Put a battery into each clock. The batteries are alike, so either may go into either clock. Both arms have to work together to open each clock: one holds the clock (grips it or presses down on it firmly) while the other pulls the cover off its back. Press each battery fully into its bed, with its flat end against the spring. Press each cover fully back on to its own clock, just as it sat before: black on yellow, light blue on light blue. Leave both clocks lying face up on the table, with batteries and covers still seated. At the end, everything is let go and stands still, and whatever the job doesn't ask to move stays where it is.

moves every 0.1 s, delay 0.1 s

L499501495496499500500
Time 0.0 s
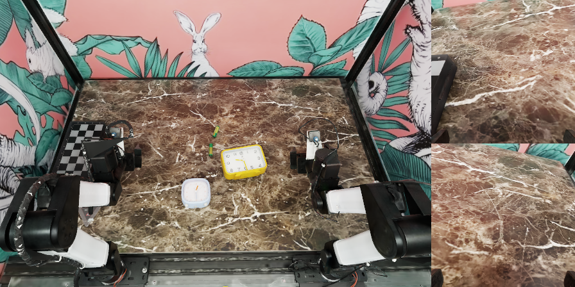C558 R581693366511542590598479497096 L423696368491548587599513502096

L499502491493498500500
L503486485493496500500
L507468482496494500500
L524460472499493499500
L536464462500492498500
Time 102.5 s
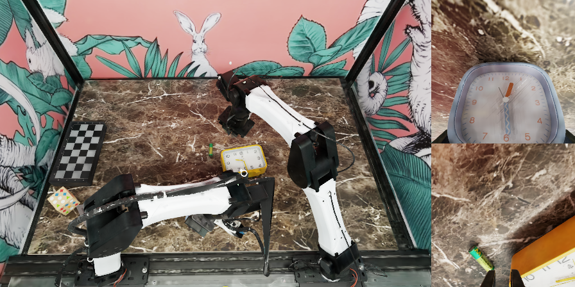C558 R515690376487599509579516441013 L490690310463590523447500415087

L499502501499499500484
L499502500499499500484
hold
hold
hold
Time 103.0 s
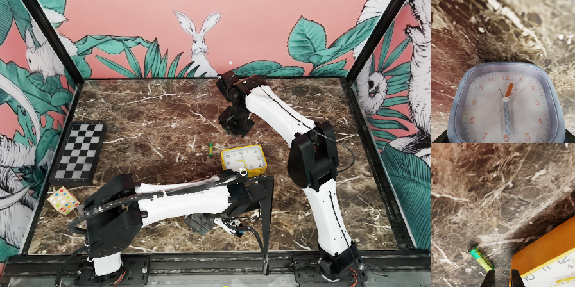C558 R515690376487599509579516441013 L490690311463590523447500415087

L500502499
L500502499
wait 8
L501499495498498499490
L502497492496497498490
L497493501492482488490
L493490509489468477490
L484487519489455469490
L479485526494450465490
L478482528500450465490
L478480529505450465490
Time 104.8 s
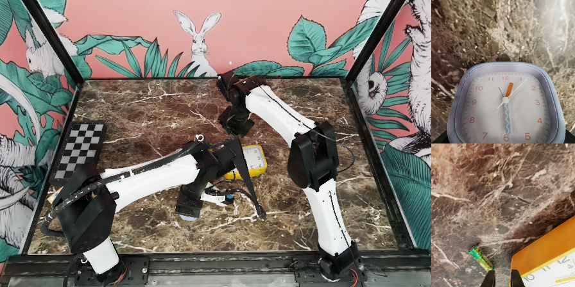C558 R515690376487599509579516441013 L480690318482598499493497400087

L479479530510450466490
L479477532515449466490
L476477535522448469490
L473477539527447473490
L471478541533446477490
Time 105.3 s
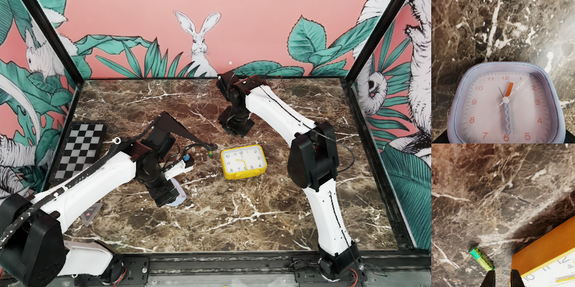C558 R515690376487599509579516441013 L463690326515599508559498419087

L470477544537444479490
L471476545541442482490
L471472547544440483490
L473471548547440486490
L473472545548440488490
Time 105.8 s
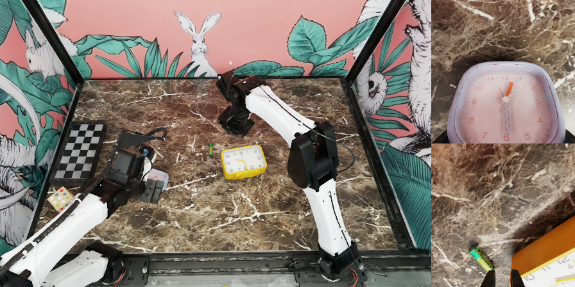C558 R515690376487599509579516441013 L449694333509586550597504476087

L478474541545444492490
L478476537542448494490
L481477534537454496490
L483481528533460498490
L490485520524472500490
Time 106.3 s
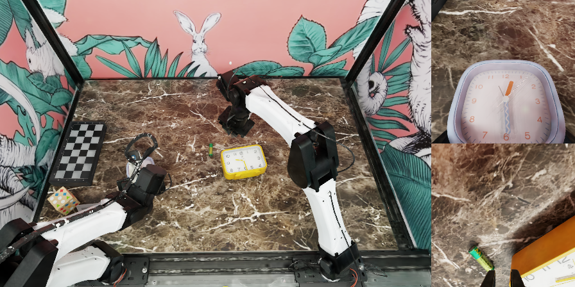C558 R515690376487599509579516441013 L442699341472564571594505532087

L497488514515483501490
L501485511511491499490
L503483509509495499490
L504482507508497499490
L504482507507498499490
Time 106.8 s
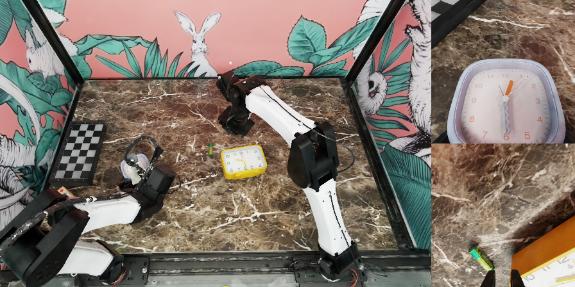C558 R515690376487599509579516441013 L439701344458557571587503549087

L506483509509498499490
L507483511510498498490
L507489511510498498490
L506494511509498498490
L504497507507498499490
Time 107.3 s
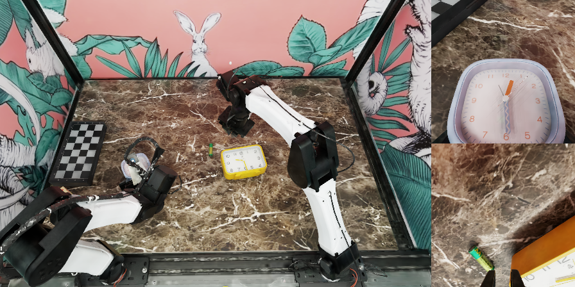C558 R515690376487599509579516441013 L439701345458555572587502550087

L502500503504499500490
L503500500
L503500499
L503500499500501499514
L503500499500501499511
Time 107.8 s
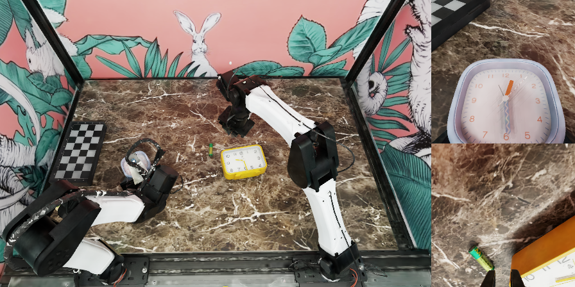C558 R515690376487599509579516441013 L439701346456552573586501551087

L503500499500501499509
L503497500
L503496501
L503496501
L502496502
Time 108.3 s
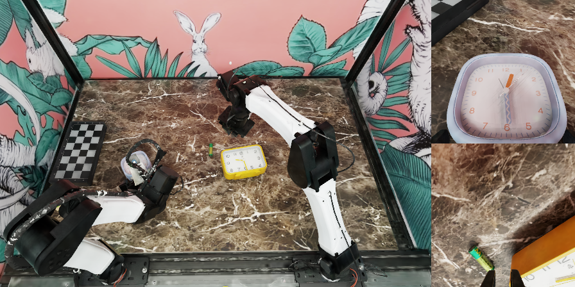C558 R515690376487599509579516441013 L440702345456553573586501551095

L501496502
L501495502
L500496502
L501496502
L500497502
L500497502
